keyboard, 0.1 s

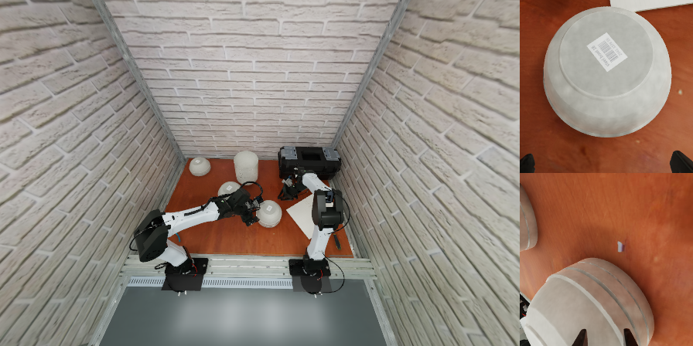R 136 789 459, -63 77 -4, 77 63 0, 23. L -22 759 351, 56 79 25, 41 0 -91, 93. Camera 877, 1 77 64, 100 -1 0

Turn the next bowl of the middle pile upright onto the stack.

R> d6 f13 s9 k3 e3 j2 L> d3 f18 j1
